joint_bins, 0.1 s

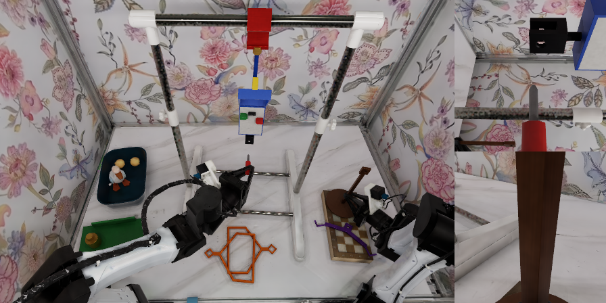R joints -34 107 18 68 -67 -18, 330 -345 88, 83 54 -12, 55 -84 -1, 12. L joints -53 74 41 30 -16 -91, 289 -1 296, 80 -60 -2, 2 -1 100, 13. Camera -129 59 887, 64 0 -77, -1 -100 0

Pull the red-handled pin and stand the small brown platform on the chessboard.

128 130 128 132 128 127 0 128 128 128 128 128 128 0
